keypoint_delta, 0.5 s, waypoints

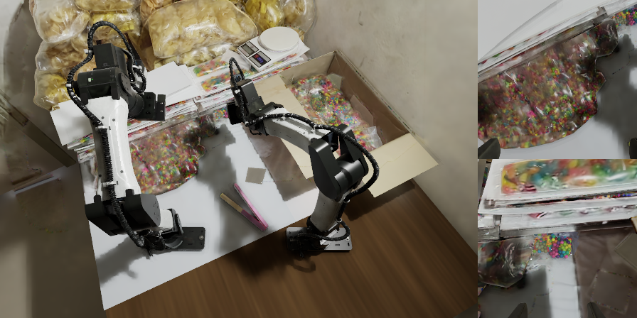R -17 736 608, -29 65 70, 94 4 35, 44. L -264 590 474, 0 89 46, 100 1 -1, 94. Camera 896, -1 88 48, 100 1 0

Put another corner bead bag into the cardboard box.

R480619559512510496503503495 L500500500
